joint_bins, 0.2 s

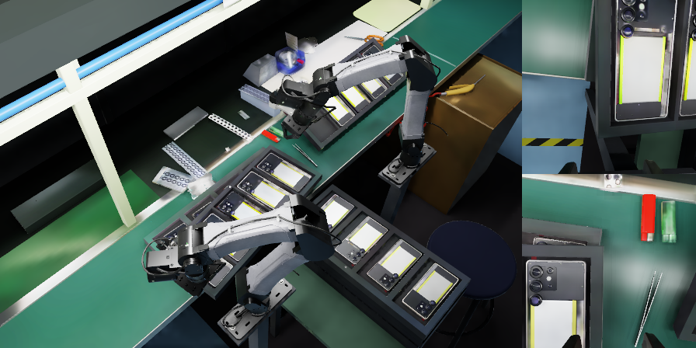R joints 44 98 74 -47 14 33, 300 -100 160, 39 5 -92, 15 -99 1, 43. L joints 51 57 44 -75 19 42, 125 416 160, 27 -18 -95, 15 -96 22, 44. Camera -356 670 1236, 44 -43 -79, -70 -71 -1

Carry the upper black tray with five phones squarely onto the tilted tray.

129 133 126 135 128 129 118 129 130 121 135 128 129 119
